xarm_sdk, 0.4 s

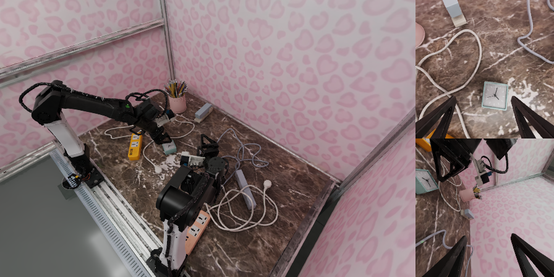R 387 -67 172, 44 89 6, 17 -15 97, 75. L 355 152 87, 53 -15 -83, -27 -96 0, 93. Camera 1 -466 826, 48 46 -75, 69 -73 0
right.set_servo_cartesian([386.6, -67.4, 171.7, 86.3, -12.8, 154.5])
right.set_gripper_position(680)
left.set_servo_cartesian([355.0, 152.2, 86.6, 179.8, -33.7, -15.8])
left.set_gripper_position(845)

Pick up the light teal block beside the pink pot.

right.set_servo_cartesian([386.8, -67.4, 172.0, 86.3, -12.8, 154.5])
right.set_gripper_position(690)
left.set_servo_cartesian([328.8, 142.3, 94.6, 179.4, -35.7, -21.1])
left.set_gripper_position(849)
